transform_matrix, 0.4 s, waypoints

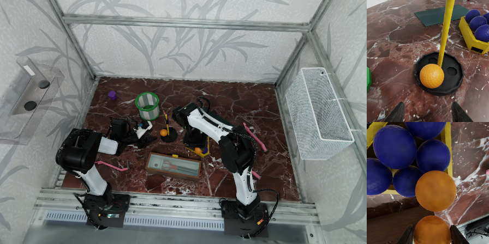R 246 -95 88, -19 -25 -95, -18 -94 28, 38. L 332 140 46, 47 -77 -44, -86 -52 0, 54. Camera -139 -43 972, 51 3 -86, 6 -100 0
right matrix: 0.965 -0.178 -0.194 0.246 -0.223 -0.943 -0.246 -0.095 -0.140 0.280 -0.950 0.088; gripper: 0.038
left matrix: 0.221 -0.857 0.466 0.332 -0.375 -0.516 -0.770 0.140 0.900 -0.004 -0.435 0.046; gripper: 0.054

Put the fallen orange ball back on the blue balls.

right matrix: 0.974 -0.227 0.009 0.308 -0.226 -0.972 -0.066 -0.105 0.023 0.063 -0.998 0.111; gripper: 0.033
left matrix: 0.222 -0.859 0.461 0.330 -0.375 -0.511 -0.773 0.138 0.900 -0.001 -0.436 0.045; gripper: 0.053
